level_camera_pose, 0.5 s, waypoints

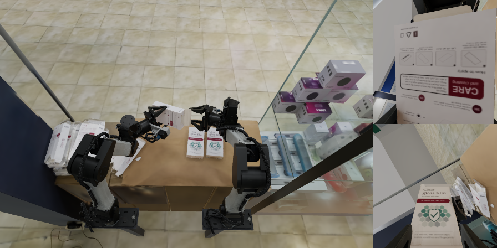R 41 758 531, -91 20 36, 0 88 -48, 57. L -73 761 535, 82 -1 57, 18 96 -23, 77. Camera 943, 2 84 54, 100 -2 0
R510689383409520536500588452057 L482690384582499557518596477077

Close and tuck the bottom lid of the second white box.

R512688380423532556500587450057 L482690384582498557518596477075
